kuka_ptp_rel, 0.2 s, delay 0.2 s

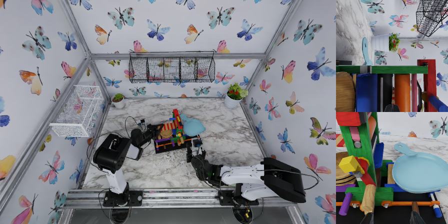R joints 67 80 24 31 53 20, 245 -65 136, 95 20 -25, 20 -98 0, 38. L joints -17 104 27 77 32 -91, 368 103 150, 66 -75 0, 1 0 100, 2. Camera -117 68 881, 63 0 -78, -1 -100 0

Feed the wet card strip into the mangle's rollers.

R: GRIP(38.3)
L: PTP_REL {A1 -0.96, A2 0.60, A3 0.45, A4 0.45, A5 -1.09, A6 -0.09}
L: GRIP(0.0)
